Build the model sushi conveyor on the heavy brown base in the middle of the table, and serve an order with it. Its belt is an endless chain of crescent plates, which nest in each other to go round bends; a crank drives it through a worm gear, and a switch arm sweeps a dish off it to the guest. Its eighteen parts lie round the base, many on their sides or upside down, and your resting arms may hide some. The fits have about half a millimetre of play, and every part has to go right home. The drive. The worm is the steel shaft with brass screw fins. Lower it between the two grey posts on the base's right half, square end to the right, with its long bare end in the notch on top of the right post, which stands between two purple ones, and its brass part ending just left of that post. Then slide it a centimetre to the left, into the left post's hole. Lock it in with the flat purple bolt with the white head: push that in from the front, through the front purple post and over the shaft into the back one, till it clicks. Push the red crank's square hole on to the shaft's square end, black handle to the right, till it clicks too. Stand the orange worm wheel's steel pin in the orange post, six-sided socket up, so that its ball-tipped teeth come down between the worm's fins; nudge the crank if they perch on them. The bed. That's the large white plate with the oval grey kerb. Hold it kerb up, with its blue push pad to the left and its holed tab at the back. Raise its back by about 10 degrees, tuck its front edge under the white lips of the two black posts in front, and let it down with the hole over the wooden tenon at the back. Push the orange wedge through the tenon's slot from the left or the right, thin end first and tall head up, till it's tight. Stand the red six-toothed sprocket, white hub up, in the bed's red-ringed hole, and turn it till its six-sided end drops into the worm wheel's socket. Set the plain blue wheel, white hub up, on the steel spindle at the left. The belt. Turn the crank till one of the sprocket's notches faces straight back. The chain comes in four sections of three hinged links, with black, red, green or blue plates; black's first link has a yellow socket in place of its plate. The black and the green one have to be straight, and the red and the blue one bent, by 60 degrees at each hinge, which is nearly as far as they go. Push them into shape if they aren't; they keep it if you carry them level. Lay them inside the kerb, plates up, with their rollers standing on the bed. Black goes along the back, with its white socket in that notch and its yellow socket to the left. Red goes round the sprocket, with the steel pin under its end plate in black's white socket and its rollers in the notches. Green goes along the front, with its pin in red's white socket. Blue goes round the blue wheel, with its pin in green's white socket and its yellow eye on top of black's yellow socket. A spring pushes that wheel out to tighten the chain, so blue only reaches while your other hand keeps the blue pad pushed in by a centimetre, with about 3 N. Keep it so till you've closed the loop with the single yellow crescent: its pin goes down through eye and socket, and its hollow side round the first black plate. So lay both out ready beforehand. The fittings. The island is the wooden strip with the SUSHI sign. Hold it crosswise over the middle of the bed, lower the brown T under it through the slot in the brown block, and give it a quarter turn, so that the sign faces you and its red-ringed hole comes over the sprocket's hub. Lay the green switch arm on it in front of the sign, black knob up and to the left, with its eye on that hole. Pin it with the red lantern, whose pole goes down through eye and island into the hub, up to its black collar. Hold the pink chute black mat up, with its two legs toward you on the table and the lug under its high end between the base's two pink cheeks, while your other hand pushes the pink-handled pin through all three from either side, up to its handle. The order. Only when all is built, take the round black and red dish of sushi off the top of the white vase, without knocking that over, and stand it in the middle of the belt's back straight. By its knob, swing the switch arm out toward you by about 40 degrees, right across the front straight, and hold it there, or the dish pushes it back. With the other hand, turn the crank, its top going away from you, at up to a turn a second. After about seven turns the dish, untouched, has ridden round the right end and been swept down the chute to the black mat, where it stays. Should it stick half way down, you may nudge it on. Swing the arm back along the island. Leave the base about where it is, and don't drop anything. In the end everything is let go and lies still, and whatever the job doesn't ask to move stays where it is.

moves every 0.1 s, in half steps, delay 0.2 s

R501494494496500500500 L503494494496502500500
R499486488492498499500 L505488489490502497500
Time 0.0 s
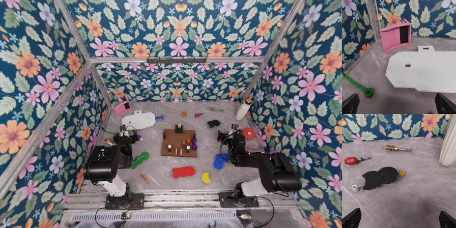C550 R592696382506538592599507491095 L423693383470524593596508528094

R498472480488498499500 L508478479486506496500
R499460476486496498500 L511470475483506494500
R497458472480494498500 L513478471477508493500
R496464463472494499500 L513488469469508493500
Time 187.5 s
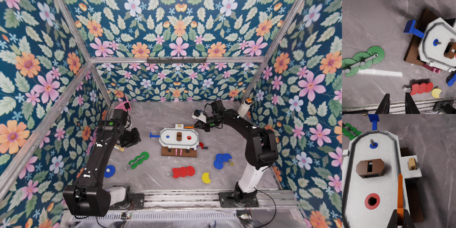C550 R537684387422562512518504598006 L451668349526591532592467521020

R489512529514480524495 L417482537550522558500
R480504516512484517495 L438480533541518547500
R477498510508488515495 L450478533536514538500
R481488504507492511495 L468478531529510527500
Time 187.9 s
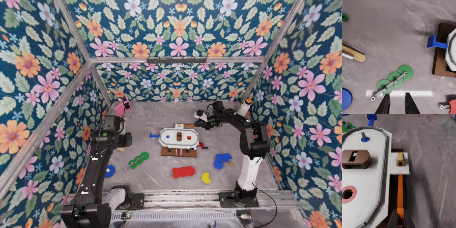C550 R538691392417554508510501599006 L439669351507588547599489506020

R484484500505494511495 L481478528524506519500
R484484498501494508495 L489478527521504510500
R485486494499494508495 L493478523517502508500
R485486492499494508495 L496480522517502506500
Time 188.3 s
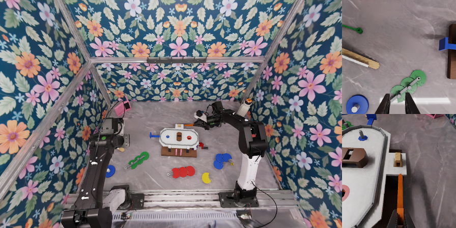C550 R537691393416553509509497600006 L436669352501586551600498502020

R485486492499494508495 L496480522518500504500
R485486492499494508495 L496480522518500504500
R487486493497494508495 L496480522518502504500
R487488493497494508495 L496480522516502504500
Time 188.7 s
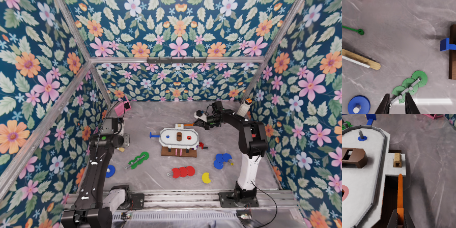C550 R537691394416553510509497600006 L435669352500586551600499501020

R487488493497496506495 L496480520516500504500
R489490495497496506495 L498480520516500504500
R490490495497496506495 L498480520516500504500
R490490495497496506495 L498480520516500504500
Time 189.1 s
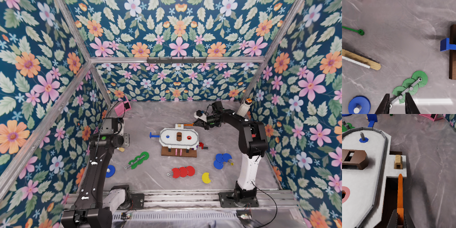C550 R537690393415552509508497600006 L435669352500586551600499501020

R490492495498498504495 L498480520516500502500
R492492497 L498480520516500502500
R492492495 L498482518516500502500
R492492495 L498482518514500502500
R492492495 L498484516514500502500
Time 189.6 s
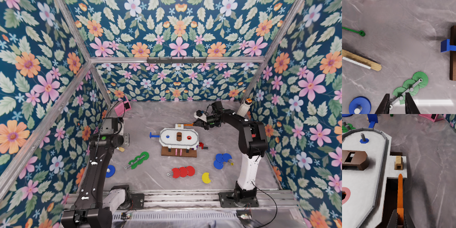C550 R537690393415551509508497600006 L435668352500585552600499501020

R492492495 L498486516514500502500
R492492495 L498486516512500501500
R492492497 L498486516512500501500
R494494497 L498486514512500501500
R496494498 L498486514512500501500
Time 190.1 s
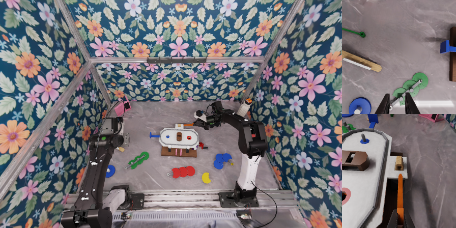C550 R536690393414551508508497600006 L435668352500585553600499501020

R498494500 L498486514512500501500
R498494500 L498486514512500501500
R498496500 L498486514512500501500
R498496500 L498488514510500501500
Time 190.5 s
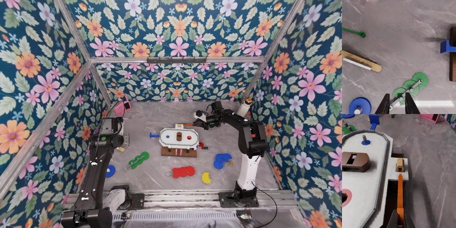C550 R536690393414551508507497600006 L435668353500585553600500501020

R498496500 L499492510508500501500
R498496500 L499496506
R498496500
R500496500
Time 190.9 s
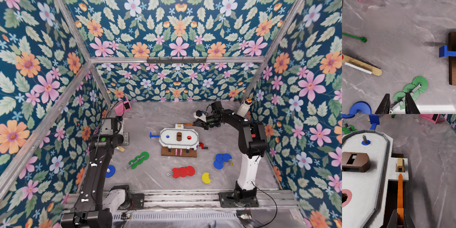C550 R536690393414551508507497600006 L435666354499582557600500501020

R500496500
R500496500
R500496500
R494502501
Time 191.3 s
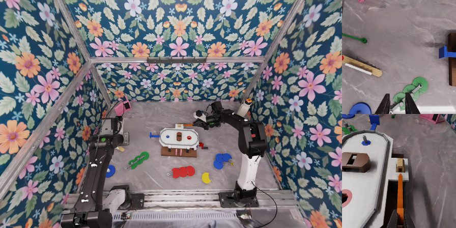C550 R536690392414550508507497600006 L435666354499582557600500501020

R486508502498500502495
R484510502
R483514504
R491514505
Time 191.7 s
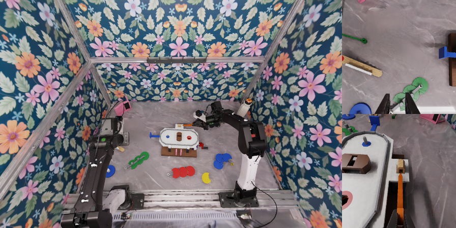C550 R534690392414550507507498600006 L435666354499582557600500501020

R496514504
R500512504
R500512502
R500512500
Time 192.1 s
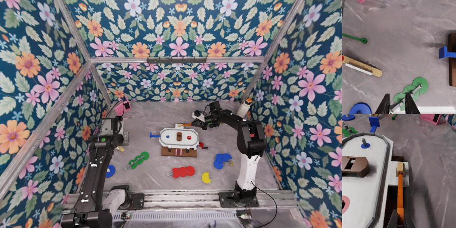C550 R533690393413550507507498600006 L435666354499582557600500501020

R500512500
R500512500
R500512500
R500512500
R500512500
R500510498
R500510498
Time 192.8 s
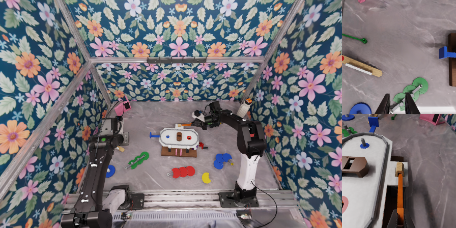C550 R533690393413549507507497600006 L435666354499582557600500501020

R500510498
R500510498
R500510498
R500510498
R500510498
R500508498
R500508498
R500506498
R500506496
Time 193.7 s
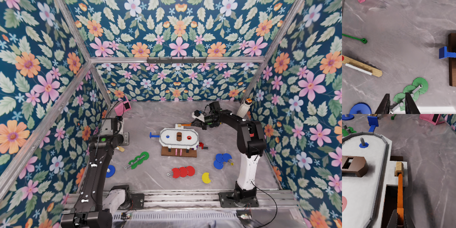C550 R533691393413549507507498600006 L435666354499582557600500501020

R500506496
R500506498
R500506498
R500506496
R500506496
R500506496
R500506496
R500506496
R500506498
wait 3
R496502502
R492504501
R486502500
R484504502
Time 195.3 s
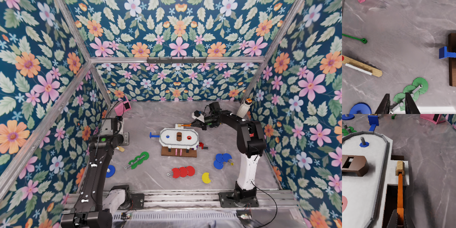C550 R532691393413549507507498600006 L435666354499582557600500501020

R486504502
R484506502
R488506501
R494504501
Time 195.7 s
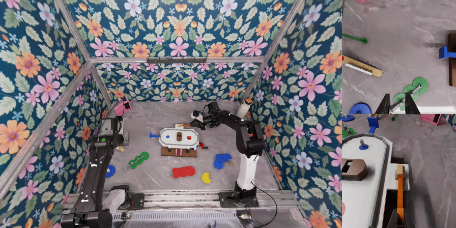C550 R530691393413549507507498600006 L435666354499582557600500501020

R498504500
R500504500
R500504500
hold
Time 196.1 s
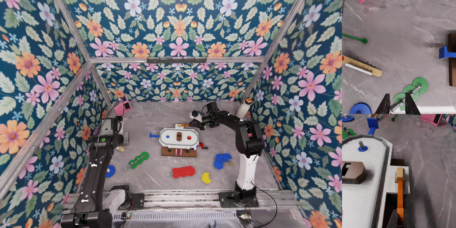C550 R529691393413549507507498600006 L435666354499582557600500501020

R500504500
hold
hold
hold
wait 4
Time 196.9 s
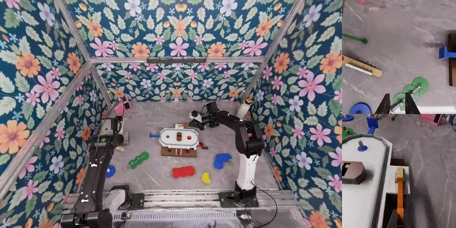C550 R529692393413549507507498600006 L435666354499582557600500501020

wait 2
R490500501
R480500502
R470498503
R464498502
